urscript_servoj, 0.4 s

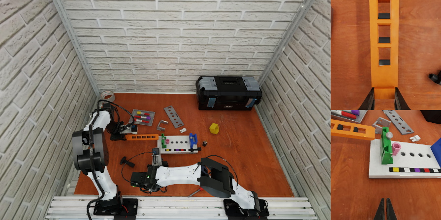R joints 81 132 98 -58 57 77, 208 96 59, 81 -15 -57, -3 -98 22, 3. L joints 10 105 75 -59 19 98, 339 308 71, 6 -31 -95, -100 -3 -6, 26. Camera -118 80 895, 62 0 -78, 0 -100 1
servoj([1.4094, 2.3068, 1.7155, -1.0112, 0.9868, 1.3457]) # right
rq_move(247) # right
servoj([0.1752, 1.8311, 1.3083, -1.0269, 0.3304, 1.7157]) # left
rq_move(185) # left

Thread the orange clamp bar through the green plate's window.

servoj([1.4095, 2.3111, 1.7232, -1.0161, 0.9878, 1.3479]) # right
rq_move(248) # right
servoj([0.1745, 1.8465, 1.2930, -1.0632, 0.3554, 1.7259]) # left
rq_move(255) # left
